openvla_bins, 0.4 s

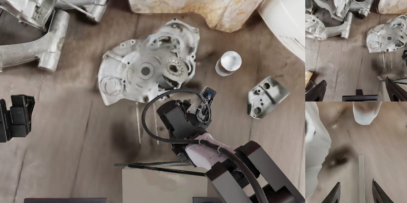R 135 15 838, 31 -46 83, 86 50 -5, 46. L -261 1 462, 1 -32 95, 100 1 -1, 92. Camera 876, 2 -15 -99

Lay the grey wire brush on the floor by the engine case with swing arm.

128 129 135 130 125 129 128 128 128 128 128 128 128 255
